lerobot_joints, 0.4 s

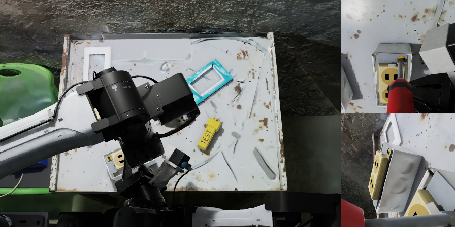R joints 88 130 74 22 56 100, 156 111 719, 84 44 -32, -12 -42 -90, 0. L joints -64 110 104 -83 -1 2, 165 73 815, 3 -1 -100, -91 -42 -3, 22. Camera -1 -8 1504, 31 4 -95, 1 -100 -3
{"right_j1.pos": 88.4, "right_j2.pos": 129.6, "right_j3.pos": 74.0, "right_j4.pos": 21.6, "right_j5.pos": 55.6, "right_j6.pos": 100.4, "right_grip.pos": 0, "left_j1.pos": -63.5, "left_j2.pos": 110.3, "left_j3.pos": 104.1, "left_j4.pos": -82.6, "left_j5.pos": -1.1, "left_j6.pos": 1.5, "left_grip.pos": 23}

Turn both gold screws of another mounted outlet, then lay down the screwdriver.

{"right_j1.pos": 88.3, "right_j2.pos": 129.6, "right_j3.pos": 73.8, "right_j4.pos": 20.2, "right_j5.pos": 54.7, "right_j6.pos": 100.7, "right_grip.pos": 0, "left_j1.pos": -62.9, "left_j2.pos": 111.6, "left_j3.pos": 105.5, "left_j4.pos": -83.6, "left_j5.pos": 0.2, "left_j6.pos": 13.6, "left_grip.pos": 11}
